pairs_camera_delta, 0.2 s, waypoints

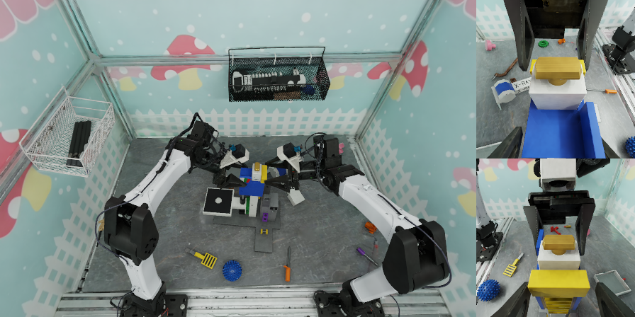R 97 45 758, -96 8 26, 10 -77 63, 67. L 16 55 779, 86 37 36, -8 79 -61, 67. Camera 892, 0 -63 -77

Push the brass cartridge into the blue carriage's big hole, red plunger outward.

R: position x=+23 y=+1 z=-10 rotation rx=-0.2 ry=-0.2 rz=-0.1 grip=-1 | L: position x=-26 y=-4 z=-2 rotation rx=-1.5 ry=-1.5 rz=-1.1 grip=+1
